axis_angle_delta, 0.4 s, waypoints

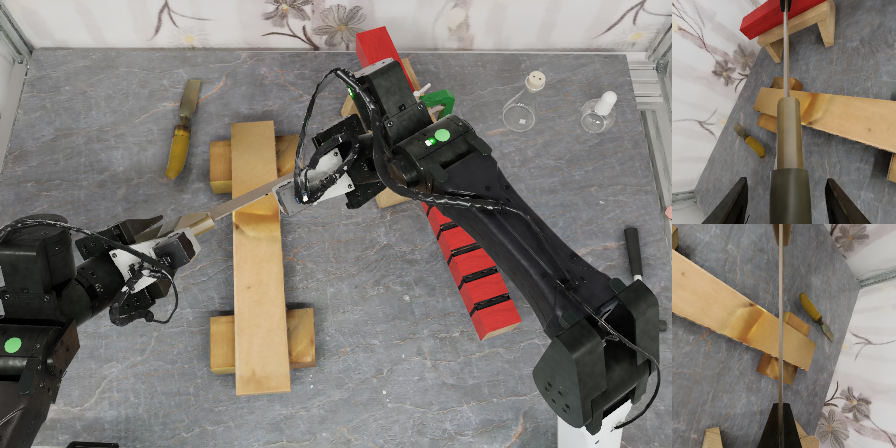R 398 40 216, 24 65 -72, 70 40 59, 2. L 292 224 218, 68 -44 -58, -73 -40 -55, 56. Camera -1 -1 958, 40 1 -92, 1 -100 -1

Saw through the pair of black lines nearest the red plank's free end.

right position: 0.1 0.1 -0.1; rotation: 0.12 0.31 0.94 0.6; gripper: 0.0
left position: 1.2 -0.6 -0.4; rotation: 0.34 -0.87 0.36 3.3; gripper: 3.8
